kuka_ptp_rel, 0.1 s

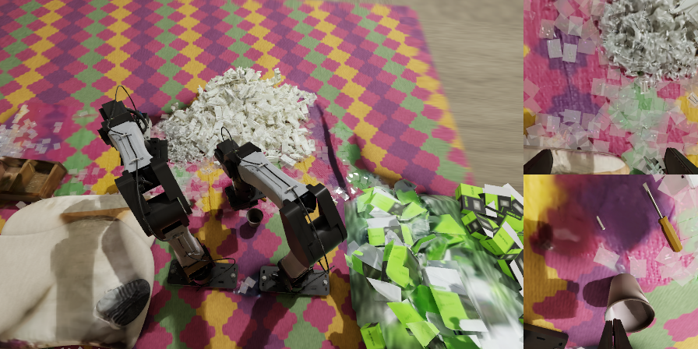R joints 39 87 62 -68 0 14, 188 21 92, -3 -2 -100, 43 -90 1, 3. L joints 36 96 78 -56 9 25, 309 329 131, 31 4 -95, 17 -99 2, 88. Camera -179 -30 907, 51 1 -86, 7 -100 2

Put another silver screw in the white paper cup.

R: PTP_REL {A1 -0.59, A2 -1.01, A3 -1.87, A4 0.42, A5 0.09, A6 -1.48}
R: GRIP(0.0)
L: GRIP(87.9)
